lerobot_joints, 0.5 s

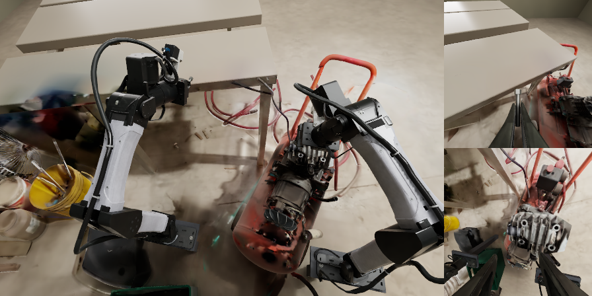R joints 31 96 108 -82 -1 29, 304 -119 724, 28 20 -94, 8 -98 -18, 61. L joints -4 79 99 -52 10 2, 382 261 849, 82 -21 -53, -21 -98 5, 6. Camera -86 8 1343, 47 18 -87, 20 -98 -9
{"right_j1.pos": 31.4, "right_j2.pos": 96.4, "right_j3.pos": 108.4, "right_j4.pos": -82.3, "right_j5.pos": -0.9, "right_j6.pos": 29.2, "right_grip.pos": 67, "left_j1.pos": -3.6, "left_j2.pos": 79.4, "left_j3.pos": 99.0, "left_j4.pos": -52.5, "left_j5.pos": 9.7, "left_j6.pos": 2.3, "left_grip.pos": 7}

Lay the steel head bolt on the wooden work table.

{"right_j1.pos": 34.1, "right_j2.pos": 95.3, "right_j3.pos": 104.1, "right_j4.pos": -79.8, "right_j5.pos": 15.2, "right_j6.pos": 34.1, "right_grip.pos": 70, "left_j1.pos": -1.7, "left_j2.pos": 101.1, "left_j3.pos": 121.3, "left_j4.pos": -57.0, "left_j5.pos": 0.5, "left_j6.pos": 0.2, "left_grip.pos": 0}
